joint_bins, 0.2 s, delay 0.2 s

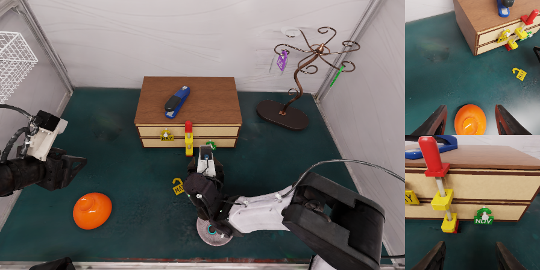R joints 58 106 42 37 51 22, 332 -29 93, 96 4 -28, 4 -100 1, 57. L joints 15 50 55 -53 27 27, 249 294 237, 69 -28 -67, -38 -92 0, 56. Camera -20 -4 688, 61 -3 -79, 0 -100 3

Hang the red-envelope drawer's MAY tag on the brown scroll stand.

129 159 162 138 131 118 163 128 128 128 128 128 128 157
